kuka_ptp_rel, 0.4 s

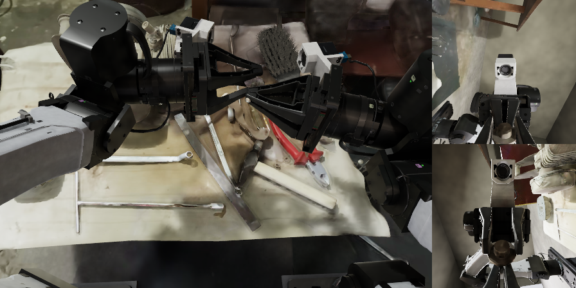R joints 2 56 25 26 -69 91, 242 -63 249, 31 95 -2, -11 1 -99, 6. L joints -25 86 42 39 63 -93, 274 -60 245, 4 -100 -3, 10 -3 99, 26. Camera 22 2 569, 43 -3 -90, -4 -100 2

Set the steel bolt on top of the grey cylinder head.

R: PTP_REL {A1 0.07, A2 0.55, A3 -0.12, A4 1.28, A5 -0.39, A6 0.58}
R: GRIP(35.2)
L: PTP_REL {A1 0.24, A2 0.18, A3 -0.07, A4 0.07, A5 0.20, A6 0.04}
L: GRIP(0.0)
